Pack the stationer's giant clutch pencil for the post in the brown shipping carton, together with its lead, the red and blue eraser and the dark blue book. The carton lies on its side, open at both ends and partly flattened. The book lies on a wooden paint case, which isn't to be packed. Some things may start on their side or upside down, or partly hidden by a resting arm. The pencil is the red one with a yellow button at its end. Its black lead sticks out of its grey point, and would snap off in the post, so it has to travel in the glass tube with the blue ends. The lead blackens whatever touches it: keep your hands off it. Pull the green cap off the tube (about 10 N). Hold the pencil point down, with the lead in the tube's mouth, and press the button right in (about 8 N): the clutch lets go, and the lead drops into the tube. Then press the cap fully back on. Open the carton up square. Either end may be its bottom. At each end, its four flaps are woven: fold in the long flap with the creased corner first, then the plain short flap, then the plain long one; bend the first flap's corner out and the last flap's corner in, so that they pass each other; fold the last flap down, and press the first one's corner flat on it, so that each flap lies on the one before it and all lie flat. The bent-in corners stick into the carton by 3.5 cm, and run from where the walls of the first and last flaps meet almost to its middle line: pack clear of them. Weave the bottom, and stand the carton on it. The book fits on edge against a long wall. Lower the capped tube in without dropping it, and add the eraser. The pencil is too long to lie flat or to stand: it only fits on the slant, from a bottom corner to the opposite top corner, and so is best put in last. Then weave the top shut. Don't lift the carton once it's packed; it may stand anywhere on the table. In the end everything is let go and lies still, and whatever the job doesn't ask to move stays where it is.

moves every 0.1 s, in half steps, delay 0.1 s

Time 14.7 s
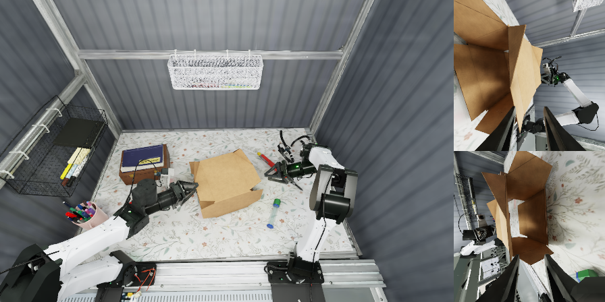C550 R538687366413549510550586512039 L465676346579526555538408489037

R433476527506506515500 L474552500545548549490
R439492520505506513500 L479540506550550549495
R449500512504504509500 L480526510555552547492
R452498504506500509500 L480520510558552543494
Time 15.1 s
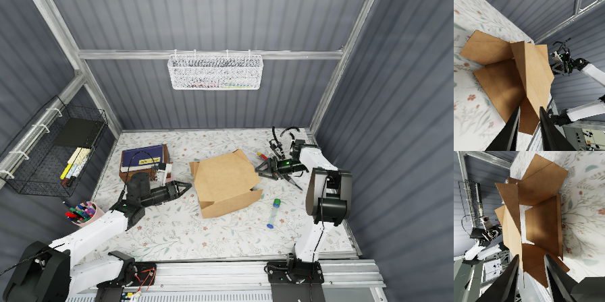C550 R527688368412547509548587511039 L459681351581534548554425462025

R467490505507500508500 L478522509557552544491
R481484507507500508500 L477526507555552545494
R494478511509502507461 L478526509554552543491
R497478510509502507461 L477526507554552543494
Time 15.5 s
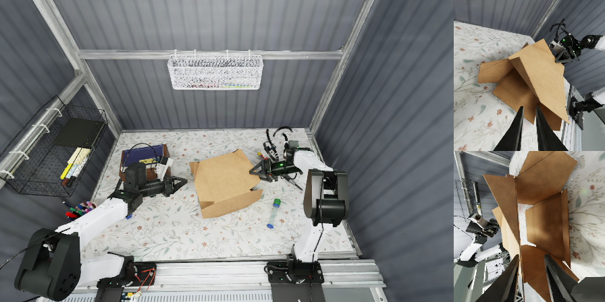C550 R523689367411546508546588510018 L454682358581538544558453433014

R499482507509502505482 L477528507553552541494
R509516507501502493500 L476526505553552541500
R509514505 L477518512545546536492
R509514505 L477512518538538530494
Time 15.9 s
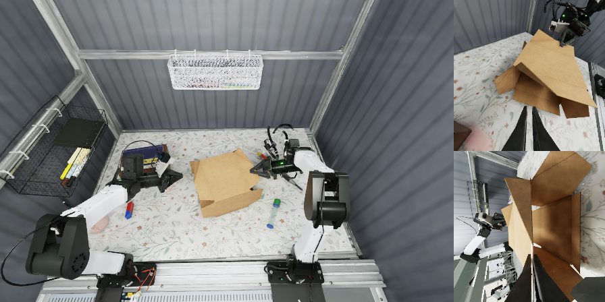C550 R522685367409541510542590513003 L450683363581544540551484416003

R507514506 L488512503523528519500
R507514506 L497516486508520510500
R507514506 L504520473497514503500
R509514505 L505518474491512499500
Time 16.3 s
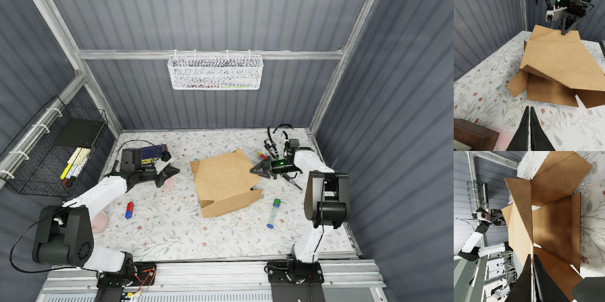C550 R522685367409541510542590513003 L447683368579547540542505410000

R509514505 L504516477490508497500
R509514505 L504514479490508496500
R507514506 L504512479490508496500
R507514506 L504512479490506496500
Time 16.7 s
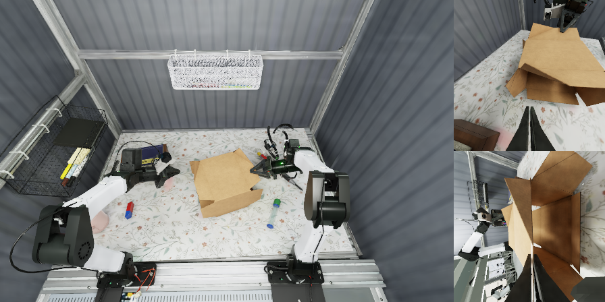C550 R522685367409541510542590513003 L447683367579547539541506409000

R506514504 L504512479488506496500
R506514504 L505512481488506496500
R506514504 L505512481488506496500
R506514504 L505512481490506496500
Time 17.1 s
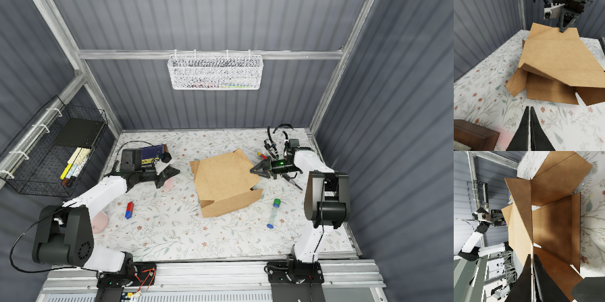C550 R522685367409541510542590513003 L447683367579547539541505409000

R506514504 L505512481490506496500
R506514504 L505514481490506496500
R504514505 L505514481490506496500
R503512503 L505514481490506496500
R503512503 L505514481490506496500
R503512503 L505514481490506496500
R503512503 L503514481490506496500
R503512503 L502512484490504497500
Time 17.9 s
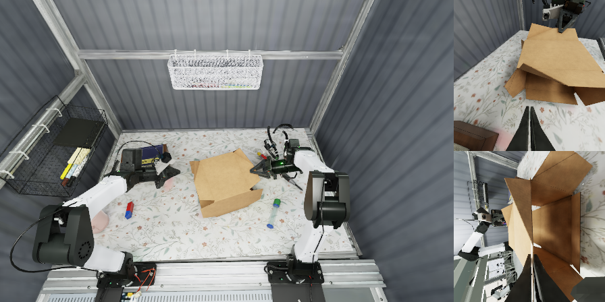C550 R522685367409541510542590513003 L448683366580547537540504408000

R503512503 L501510487493502499500
R503510503 L500508489495502498500
R503510503 L499506492
R503510503 L499506492
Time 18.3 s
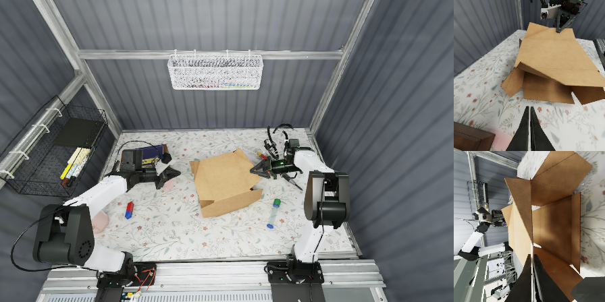C550 R522685367409541510542590513003 L448684366581547536539502408000

R503510503 L499508492
R503510503 L500508494
R503510503 L500508494
R503510503 L516500517497496497500
R503510503 L532492541500492494500
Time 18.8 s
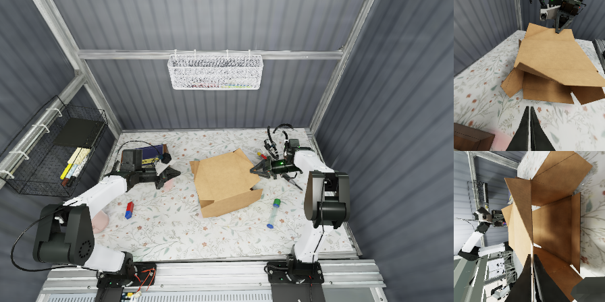C550 R522685367409541510542590513003 L448684366581547535539502408000

R503510503 L540486557501490493500
R503510503 L553480567503490492500
R503510503 L558478569504490494500
R503510503 L560476553505492496500
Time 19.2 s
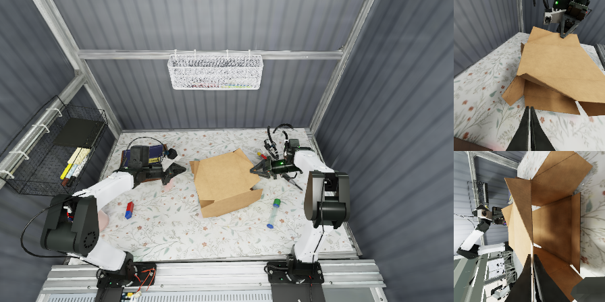C550 R522685367409541510542590513003 L456684373582544536540499408000

R503510503 L559472534505492496500
R503510503 L553472520506492498500
R503510503 L549476515506492498500
R503510503 L546492501500498500500
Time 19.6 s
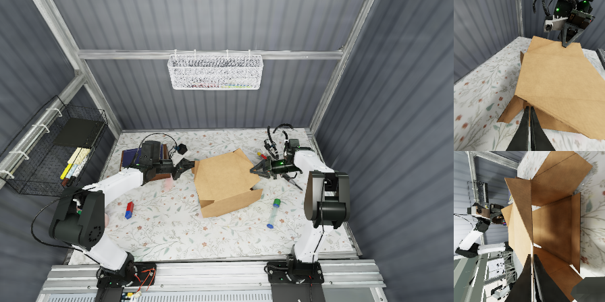C550 R522685367409541510542590513003 L465681375583543536540500408000

R503510503 L549504487498506501500
R503510503 L508502493496504501500
R503510503 L468498502497498503500
R503510503 L458496504
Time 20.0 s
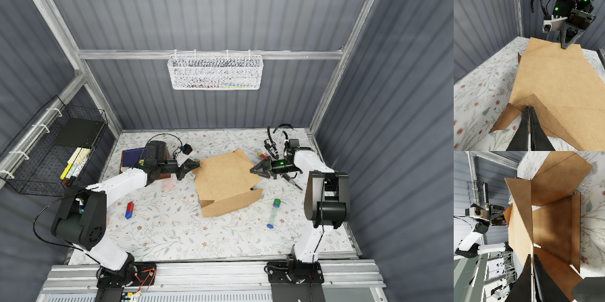C550 R522685367409541510542590513003 L467682375583544535539500408000

R503510503 L450494526498494505500
R503510503 L451486550503492507500
R503510503 L457482560507492506500
R503510503 L469512562503494507500
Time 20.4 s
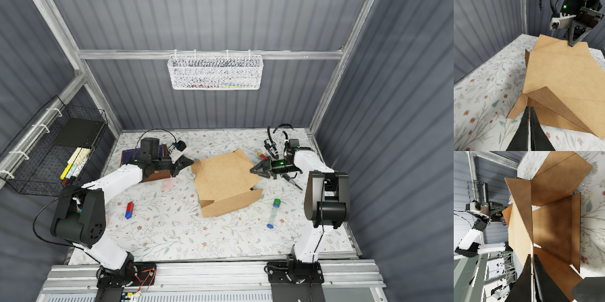C550 R522685367409541510542590513003 L459680382580546540544502410000

R503510503 L481540559499496507500
R503510503 L495558556496498506500
R503510503 L499564552498496505500
R503510503 L501550530
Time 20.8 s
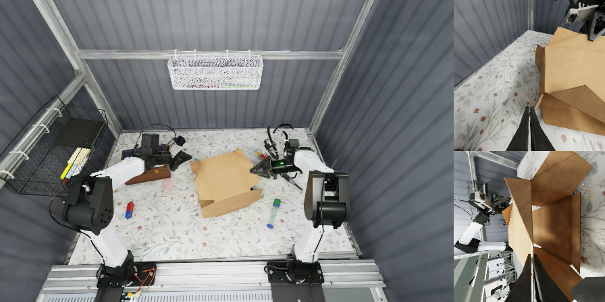C550 R522685367409541510542590513003 L458687389578549539545500411000

R503510503 L501532513505496502500
R503510501 L501514487505496502500
R503510503 L501514465
R503510501 L500506452
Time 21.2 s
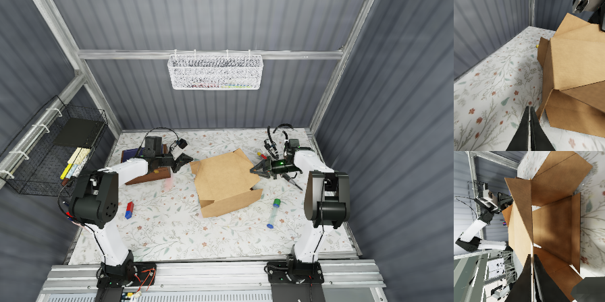C550 R522685367409541510542590513003 L457695389578550538545499411000

R503510501 L501486450505496502500
R503510503 L510474455508496499500
R503510501 L513478458506496500500
R503510501 L521488466506494500500
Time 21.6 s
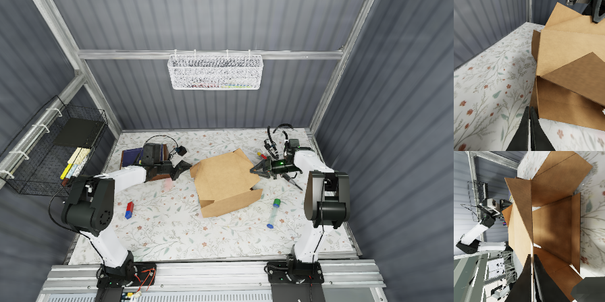C550 R522685367409541510542590513003 L457695382577550539545500411000

R503510501 L526492472504494500500
R503510503 L529500482
R503510503 L530504490504496499500
R503510501 L529512497502496499500
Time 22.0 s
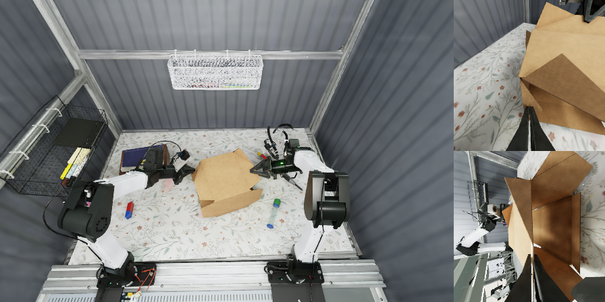C550 R522685367409541510542590513003 L462695377577550540545501411000

R503510501 L528522500498498501500
R503510501 L519526494496500501500
R503510501 L512532487493504503500
R503510501 L480514471490504502500
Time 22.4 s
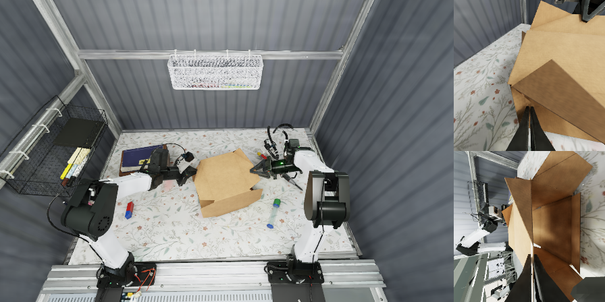C550 R522685367409541510542590513003 L465697377578550538543501410000

R503510501 L454502456490506502500
R503510503 L461500455490506502500
R503510501 L444470451496508500500
R503510501 L439448445500514496500
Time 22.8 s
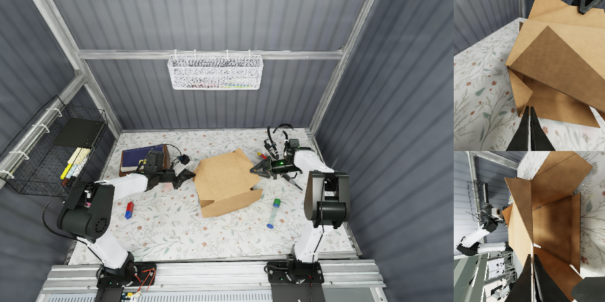C550 R522685367409541510542590513003 L460698373578552535542497409000

R503510501 L420426452506510493500
R503510501 L411414467510504494500
R503510501 L446440474509504494500
R503510501 L481462480505506496500
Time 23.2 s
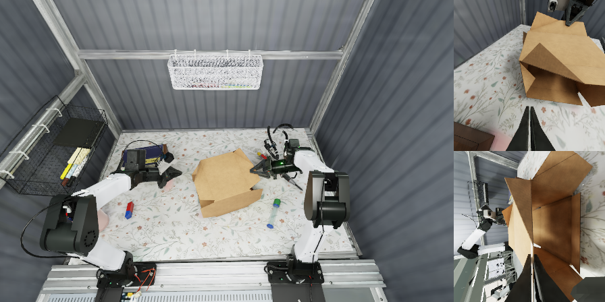C550 R522685367409541510542590513003 L445686370579548538543500410000

R503510501 L503484481501508497500
R503510501 L507490486499506498500
R503510501 L507488491
R503510501 L506488493
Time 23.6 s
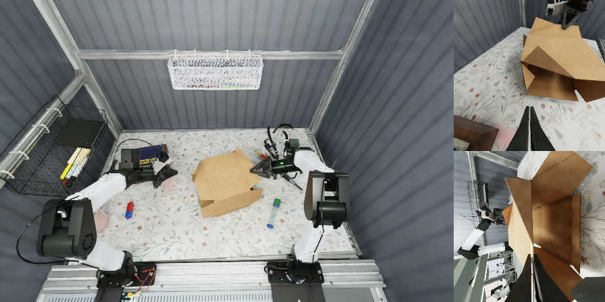C550 R522685367409541510542590513003 L444686368580548536541499409000

R503510501 L504486494
R503510501 L505486496
R503510501 L505486496
R503510501 L505486496
R503510501 L505486496
R503510501 L505486496
R503510501 L505486496
R503510501 L505486496
R503510501 L505486496
R503510501 L504486499
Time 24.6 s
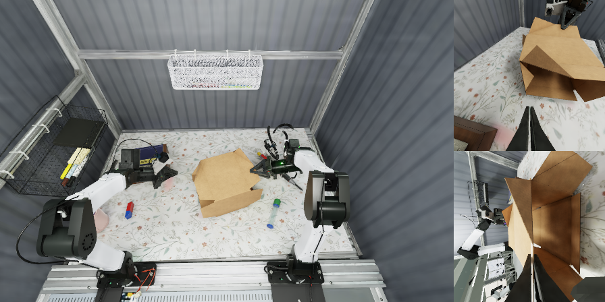C550 R522685367409541510542590513003 L445686368580548535541499409000

R503510501 L504488499
R503510501 L502494499
R503510501 L502496499
R503510501 L504496499
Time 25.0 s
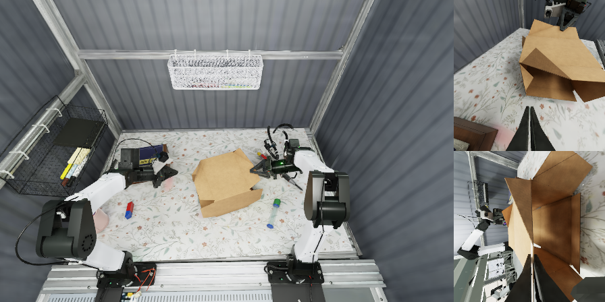C550 R522685368409541510542590513003 L445685368581547535540500408000

R503510501 L502496499
R503510501 L502496499
R503510501 L502496499
R503510501 L502496499
R503510501 L502496499
R503510501 L528472500503484497500
R503510501 L553448503504468494500
R503510501 L583444492505468491500
R503510501 L592456493505470491500
R503510501 L582492484499476492500
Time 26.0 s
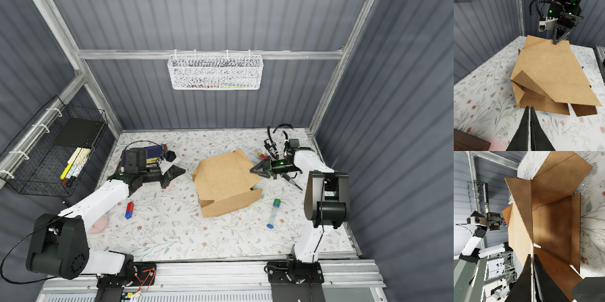C550 R522685368409541510542590513003 L459675363581542541543504410000

R503510501 L571518474496478495500
R503510501 L548528464499482496500
R503510501 L535524458504488494500
R503510501 L509530479507486495500
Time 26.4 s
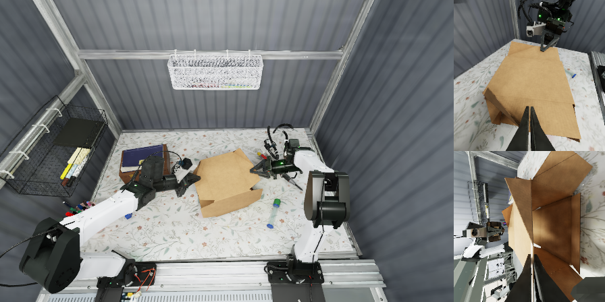C550 R522685368409541510542590513003 L472678353582542540543501410000

R503510501 L494540500507486495500
R503510501 L487544520507484495500
R503510501 L486546525506484493500
R503510501 L495554526504486494500
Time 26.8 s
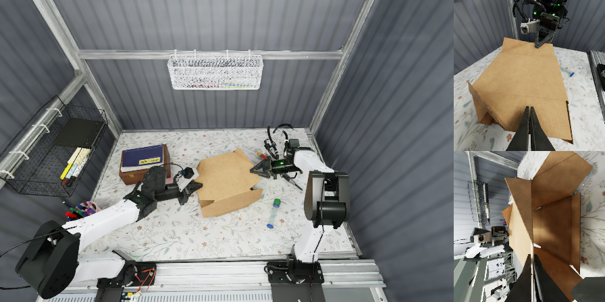C550 R522685368409541510542590513003 L473683350582538542544503410000

R503510501 L502564525502486495500
R503510501 L510560526500486496500
R503510501 L517558526500486496500
R503510501 L523556519497488499500
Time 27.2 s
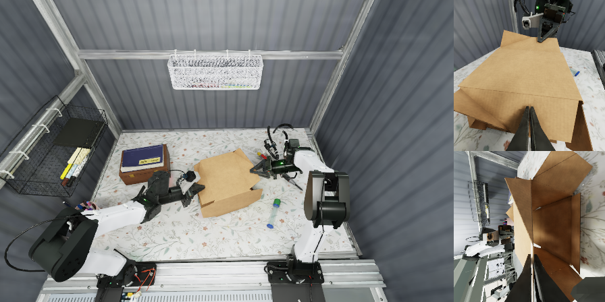C550 R522685368409541510542590513003 L474690352583536543545502411000

R503510501 L526560516494490500500
R503510501 L517554500493500503500
R503510501 L512548482491508506500
R503510501 L474536463494512507500
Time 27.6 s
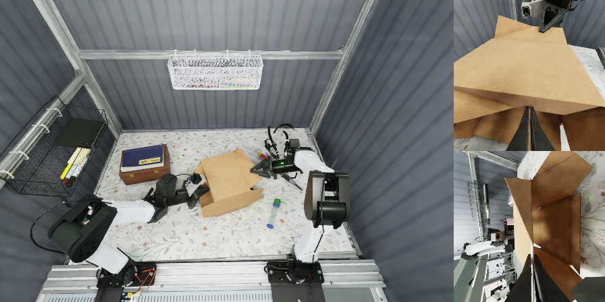C550 R522685368409541510542590513003 L478697353582538542545501411000

R503510501 L438538443495514509500
R502510499 L427544415492512512500
R502510499 L430540405492508512500
R502510499 L463526398497506508500
